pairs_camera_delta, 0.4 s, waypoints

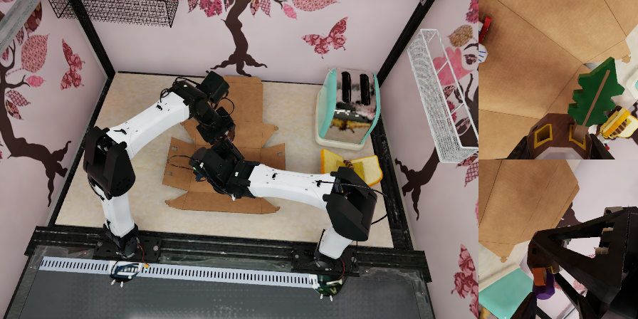R -34 -50 850, 2 -61 79, -59 -65 -48, 35. L -41 -75 900, 39 35 85, 78 -62 -10, 48. Camera 915, 2 -50 -87

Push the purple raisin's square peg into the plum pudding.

R: position x=+2 y=+1 z=+13 rotation rx=+1.0 ry=+0.2 rz=+0.3 grip=+1 | L: rotation rx=+0.0 ry=+0.1 rz=+0.1 grip=-7
